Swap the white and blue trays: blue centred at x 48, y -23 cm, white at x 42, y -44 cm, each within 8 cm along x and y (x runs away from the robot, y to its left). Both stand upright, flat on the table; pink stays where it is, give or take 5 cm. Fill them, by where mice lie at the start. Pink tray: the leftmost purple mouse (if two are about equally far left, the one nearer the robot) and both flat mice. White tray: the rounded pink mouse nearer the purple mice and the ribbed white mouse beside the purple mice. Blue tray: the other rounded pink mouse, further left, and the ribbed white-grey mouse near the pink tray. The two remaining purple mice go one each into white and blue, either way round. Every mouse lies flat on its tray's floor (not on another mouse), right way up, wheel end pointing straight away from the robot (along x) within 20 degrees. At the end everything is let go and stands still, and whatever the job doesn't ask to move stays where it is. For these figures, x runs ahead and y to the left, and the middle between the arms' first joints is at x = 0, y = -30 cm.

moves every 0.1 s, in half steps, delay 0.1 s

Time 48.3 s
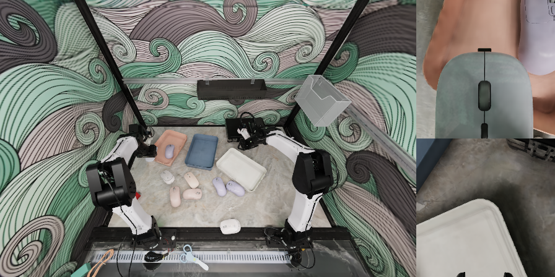C549 R549671379464589529588522543028 L411673369503595530600498499055

R534478459502454504500 L498516556500504500500
R513474467504464505500 L501514535
R508472476507470505500 L501512530
R510472480505474506500 L500512527
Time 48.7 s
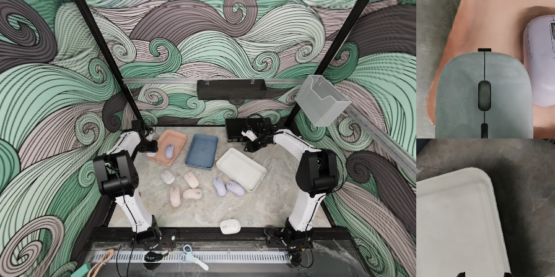C549 R556672375460589521579522557028 L410674378503595530600498497055

R514472482505478506500 L498512532499502498500
R513472485505480506500 L500514527
R508478485505482506500 L501514524
R506480484503482505500 L502512521499504498500
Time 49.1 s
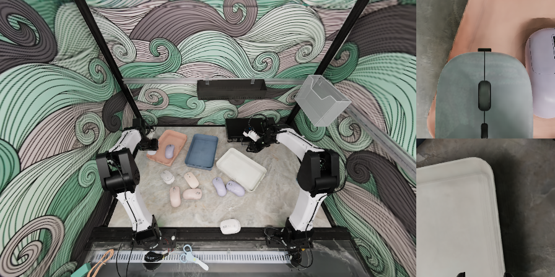C549 R559671374458589518574522563028 L409675381503595530600498497055

R508480485503484505500 L502512523
R507480488503484505500 L502512523
R503486488501488506500 L504512518
R498488487501490506500 L503510512
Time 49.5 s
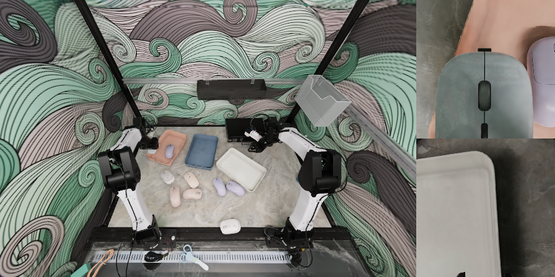C549 R561669373457589517571521567028 L409676384503595530600498497055

R494490487501492506500 L505510506
R493490490501494506500 L503508507
R493492490499494507500 L503508507
R493490490499496507500 L503508507
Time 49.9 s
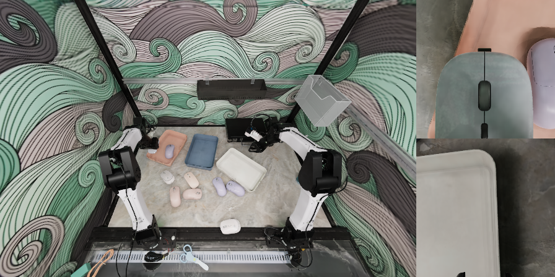C549 R561669373457589516569521569028 L409676384503595530600498497055

R496492491500496504500 L503508507
R497492495 L504506505
R498494496 L504502505
R498494496 L504498503
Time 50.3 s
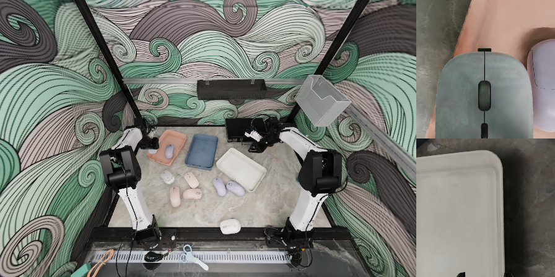C549 R560669372455588515568523570028 L409677385504596529600497496055

R501494497
R502494499
R502496499
R500496500
R500496500
hold
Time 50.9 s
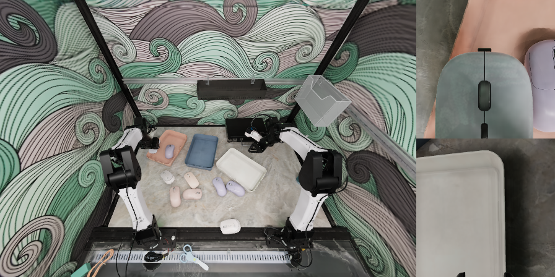C549 R560668372454588515567523570028 L410677385504595530600497495055

hold
hold
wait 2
R500528504 L501518497500500500490
R500556509500498500500 L504536494
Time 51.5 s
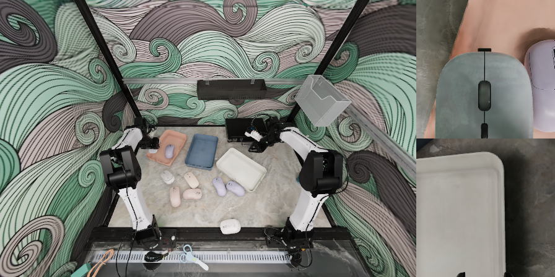C549 R560668372454588515567523570028 L410677385504595530600497495055

R501578511 L505554493
R502590517500496500500 L505566488498498501490
R500574518 L505546496
R500576518 L500542500
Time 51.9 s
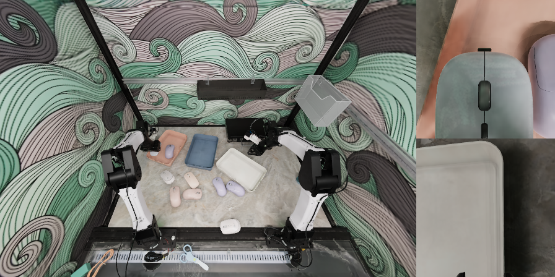C549 R560676372454588515567523571028 L410683384504595529600497495055

R500572513 L498540501
R500574509 L498546496
R501564506 L498540492
R501558506 L498536492
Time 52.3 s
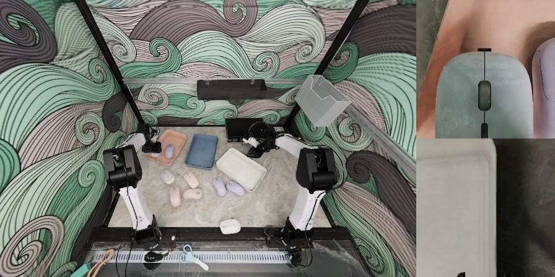C549 R560683373454588515566522571028 L411687385504595531600497495055

R500550509 L497530493
R500552504 L498532492
R499554503 L499534489
R500552500 L498534487
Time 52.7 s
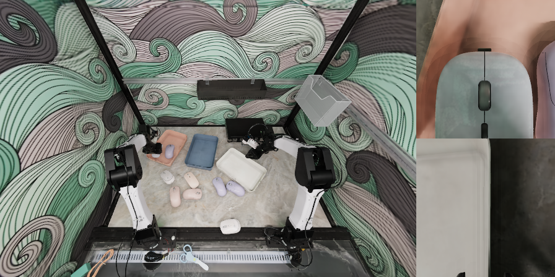C549 R560687374454587517566521572028 L411690385504595532600497495055

R500550500 L498530487
R500550500 L499530489
R500548500 L499528489
R500542500 L498524487
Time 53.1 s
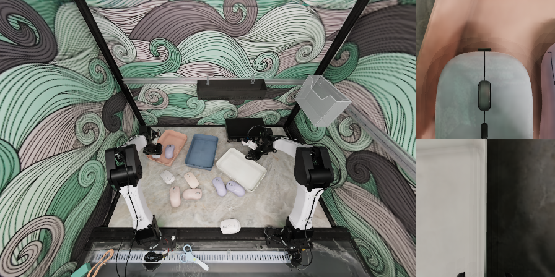C549 R560690374454587517566521572028 L411692386504595532600497495055

R501536497 L498522487496496500490
R500534496494498501492 L498520487496496500514
R500534496494498501492 L497520486496496500509
R500530496494498501485 L499520485494496501506
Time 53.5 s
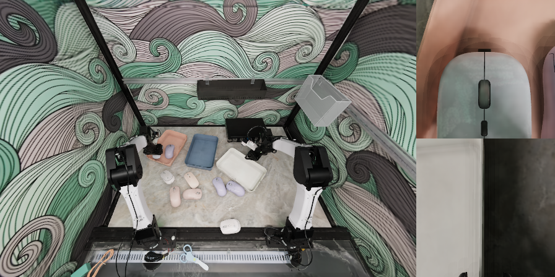C549 R560692374454587516566521572023 L411693386504595532600498495061

R500516496496500502487 L499518485494498501500
R499504498500500500490 L497512490
R498498501500500500494 L499508494
R500496504 L498504496
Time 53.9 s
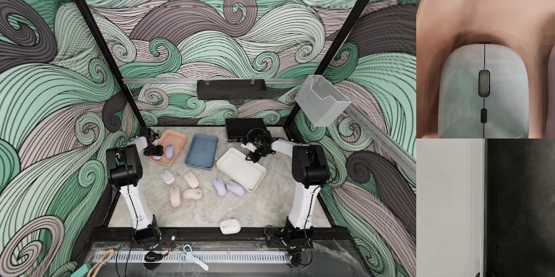C549 R560695373454588514566524572003 L411694384504595530600498495064

R502496504
R502496504
R500496504
R502496504
R500496504
R502496504
hold
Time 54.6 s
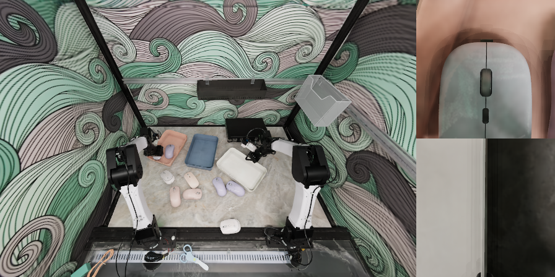C549 R560695373454588514566523572002 L410695384503595530600498496064

hold
hold
hold
hold
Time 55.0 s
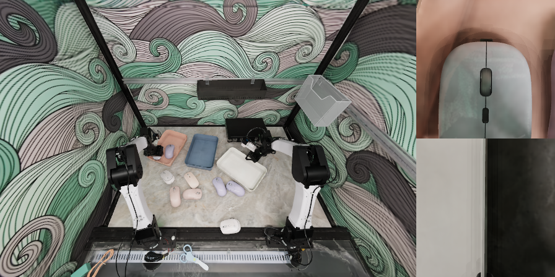C549 R560695373454588514566523572002 L410695384503595530600498496064

hold
R498500505501496502499 L500476500
R498500510501492502499 L500454500
R497500517501486502499 L501422502
R495500518501482502499 L498394510
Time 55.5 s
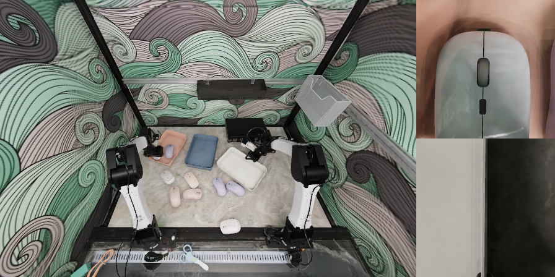C549 R560695375454588513564523573002 L411694383504596527600497496064

R495498512499482503499 L499392512507500501500
R494498510499480503499 L504392500509496500500
R492500511497476504499 L510398488507492501500
R491500513497474504499 L521410470507482501500
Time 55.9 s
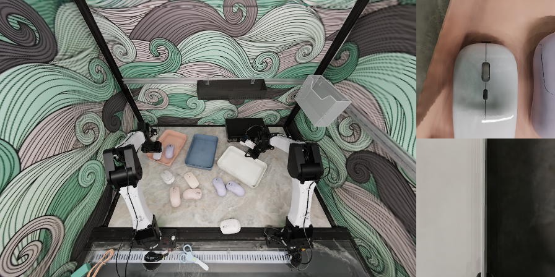C549 R560695379454588511558521579002 L410684383504596527600497497064

R491502513495472504499 L528418462508474503500
R492502511495472504499 L536436447508468503507
R491502509495472504499 L537458435507462501508
R494502496495480504499 L536474432505460502508
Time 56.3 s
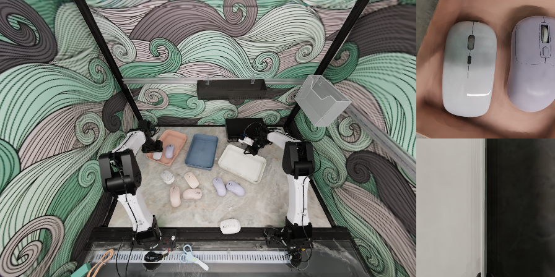C549 R559695385453588506550520584002 L415677378502596527600497504067

R494502487495486503498 L534480437510456502500
R496502482495492504499 L532478447512456503506
R497502488495494504499 L532478447515454504500
R496502491495496504499 L531478449515454504506
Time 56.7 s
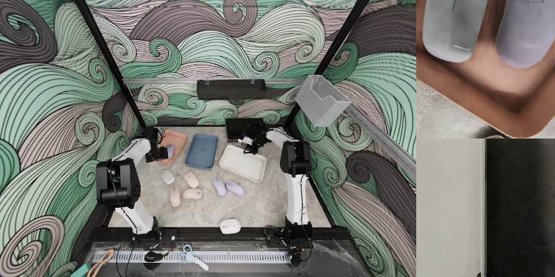C549 R559695386453588503543520588002 L424678362496597523597498524077

R496502491 L530480448515454504500
R496500491497500504521 L530482448513454505500
R497500493497500504521 L529484446513452505500
R497500495499500503514 L527486447513454505500
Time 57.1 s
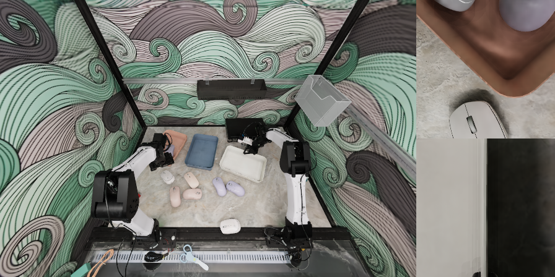C549 R558695385452588501541522588015 L431678351491597523591499541081

R500500496 L520486450511458504500
R501502497 L513486458511462504500
L502484472508472503500
L501486475508476503500
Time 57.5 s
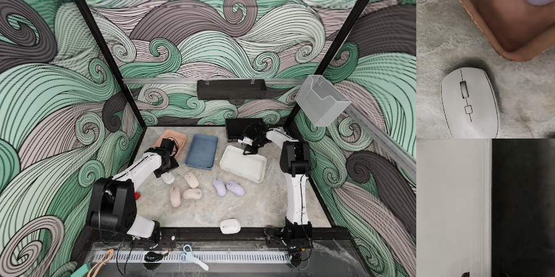C549 R558695384451587500541523588022 L437679344486596524583498555081

L499486476506478504500
L501488475506482504500
R502496504 L502486477506484504500
R502496504 L500486478506486504500
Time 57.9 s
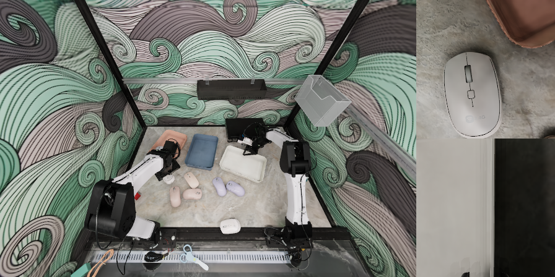C549 R558695384451587500541524588022 L438679341484596523579498561081

R501496502 L499486480506486504500
R501496502 L499488480504486505500
R501496502 L498488481504488505500
R501494502 L495486485504490505500
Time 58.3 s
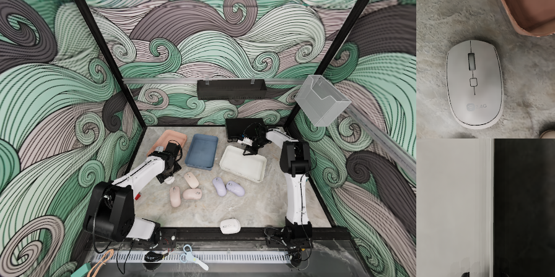C549 R558696384451587500541523588022 L440679338483596523575498566081

R501494502 L492486488504492505500
R501494502 L490486494504494505500
R501494502 L490486494504496505500
R501494502 L491486495504498505500
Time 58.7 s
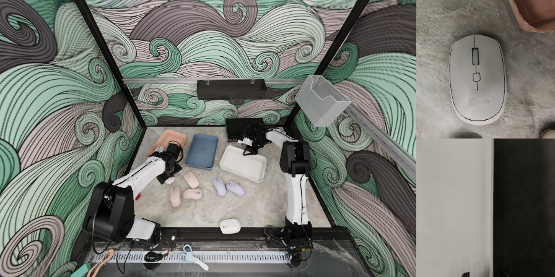C549 R558696384451587500541523588022 L441679337482596522574498568081

R501494502 L491486495504498505500
R501494502 L493488495
R501494502 L494492496
R501496502 L496498497
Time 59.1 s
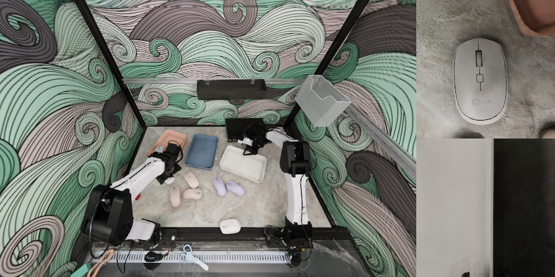C549 R558695384451587500541523588022 L440678337481595524573498568081

hold
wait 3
L488514512500498500500
L475528526500494500500
L467544534500492500500
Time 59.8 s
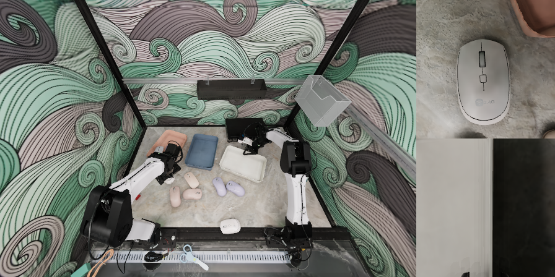C549 R558695384451587501541523588022 L439678337480595524572498569081

L467556538500492500500
L480560532
L492554529
L498548523
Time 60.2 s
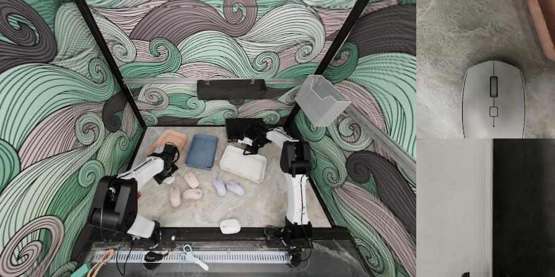C549 R558695384451587501541523588022 L434686339478595520568500573081

L500530522505502497500
L501526520505500497500
L499524516
L499530512
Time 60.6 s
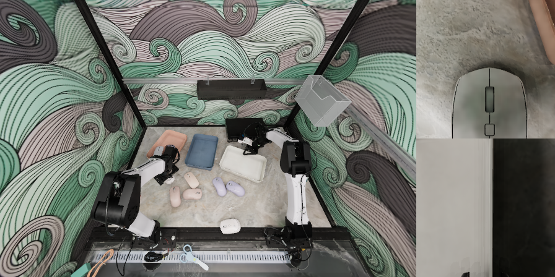C549 R558695384451587501541523588022 L434690341478595522569499573081

L500530509
L501528511
L501526511
L500524509
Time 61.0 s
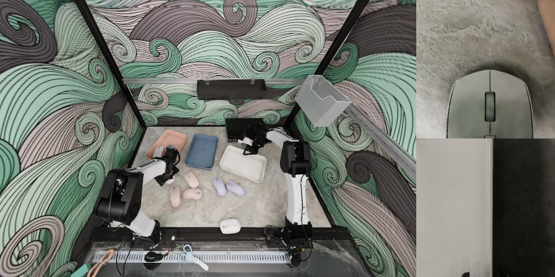C549 R558695384451587501541523588022 L434694341478595522568499573081

L500518509
L500514509
L500510509501502497495
L499510507499502498495
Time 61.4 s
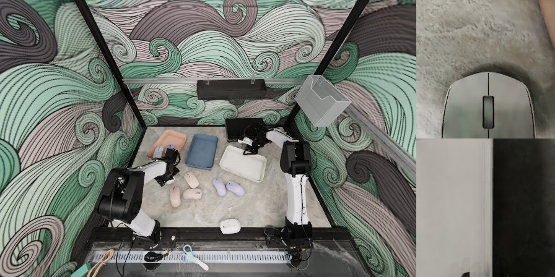C549 R558695384451587501541523588022 L434695341478595523568498573081

L498512505499502498489
L498512505499502498489
L500510504499502498489
L502506504499502498489
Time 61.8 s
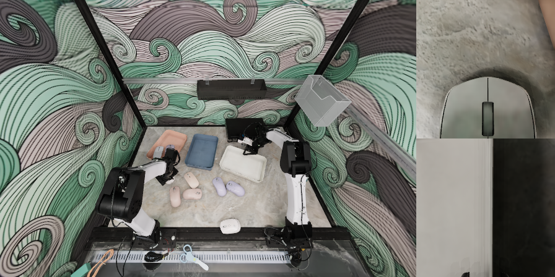C549 R558695384451587501541523588022 L433696342478595523568498573066

L504502503499502498489
L503500501499500498489
L503500501499500498495
R500476500 L503480501499500498495
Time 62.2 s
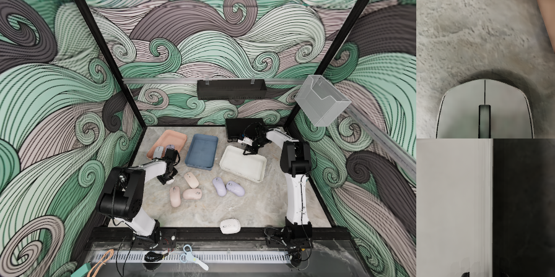C549 R558695384451587501541523588022 L433697342479595523569498572060

R500452500 L503458501499500498495
R502418499 L502424499499500498505
R502396495 L502394504
R500398482 L503390505
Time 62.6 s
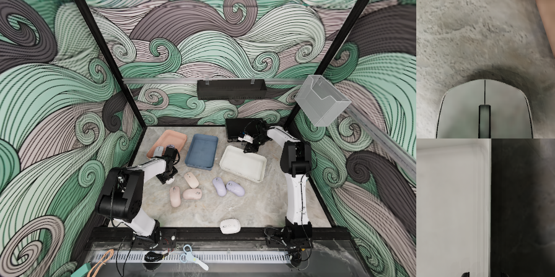C549 R558690386451587501541522588022 L434694341479596520569499572060

R498412468496502497500 L503404501503502501500
R492442442493502495513 L509430496497508504500
R488464430495502494513 L515440499497514504500
R480486414496502491518 L529440515499522503500
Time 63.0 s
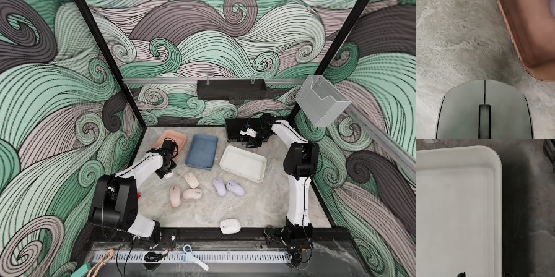C549 R559674383452587504542519589031 L435680344480595523570498571060

R474500415502502490511 L543440528501528502500
R473508422506502490516 L552450539503532501500
R477514429508504489511 L559464543501536502500
R477514435511504490516 L559480543498536501500
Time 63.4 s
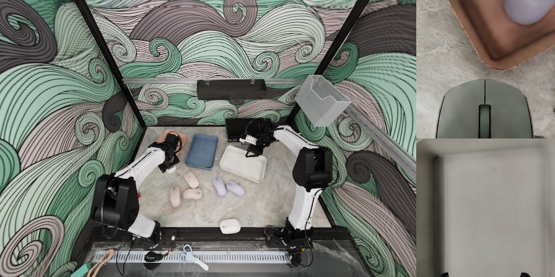C549 R555672366456590501543520588052 L441673349483595526579497561060

R477516435511504490511 L562482545498538501500
R479516434511506490516 L562484550501538502500
R479516434509506491511 L565486551503538501500
R479518434509506491511 L566490553503538501500
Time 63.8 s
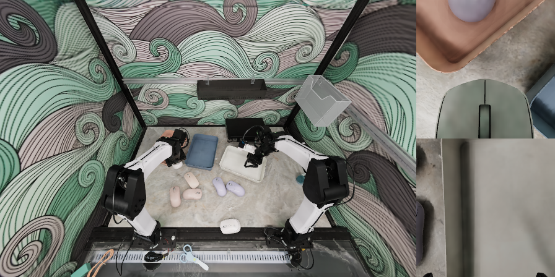C549 R552673353460592505544515589073 L450673357488596527589498545060

R478520433508506489506 L566492554504538500500
R479520430508506489500 L567494556504540500500
R479518430508508489500 L566494554504540498500
R483518437506508490500 L565494555505538497500
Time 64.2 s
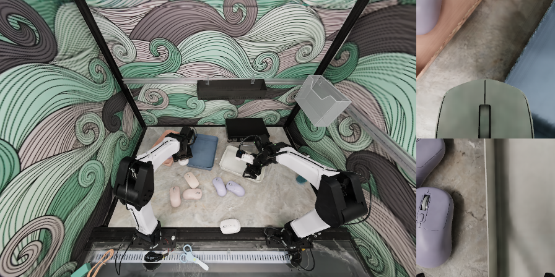C549 R548674340464593508545509589081 L459675364492596526596500528060

R485518447507508492500 L558494550507532497500
R490520456505508493500 L551494542508528498500
R496518473504508494500 L537490531508520498500
R497516479502508495500 L533486531508516498500
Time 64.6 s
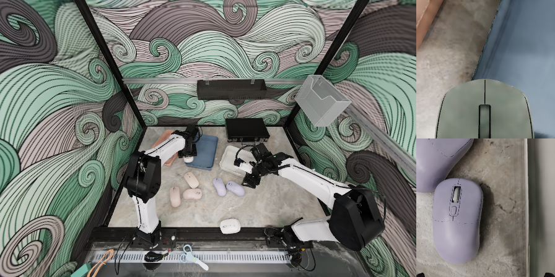C549 R546675330468594511546505589081 L466677369497597526599500513060

R496516482502506495500 L530486530510514497500
R496516478502504495500 L533486531509514496500
R496516478 L530488525507512497500
R496514482 L530486525507512497500
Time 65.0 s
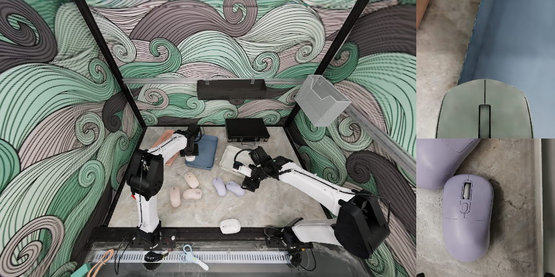C549 R545676327470595512548504588081 L468678372499596526600499506060

R496516482 L528486526508510498500
R497516484503504496500 L529486524508510498500
R497514484 L527486523507510497500
R499514489 L523484520507506497500
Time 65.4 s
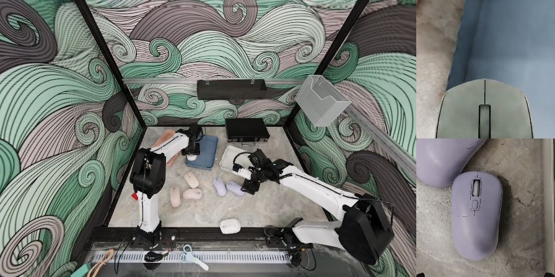C549 R544676324471595513548503588081 L471679374500596526600499502060

R500512496 L519482517507504497500
R502514499 L517482516508502498500
R499514498 L515482513508502498500
R499514498 L515482513508502498500
